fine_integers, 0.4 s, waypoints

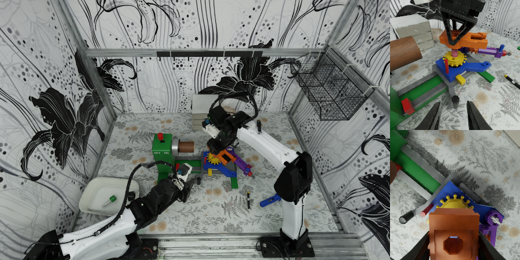R 361 -43 178, 22 17 -96, 62 -78 0, 56. L 221 75 169, 72 -60 -36, -64 -77 1, 31. Camera -125 60 884, 64 -1 -77, -1 -100 0
36137,-4316,17779,-28555,-9998,-4071,5609,22148,7504,16918,21727,-7815,14912,3099

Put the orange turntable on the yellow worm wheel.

36349,-4407,17555,-28493,-9911,-4187,3858,22204,7641,16810,21741,-7858,14927,2991
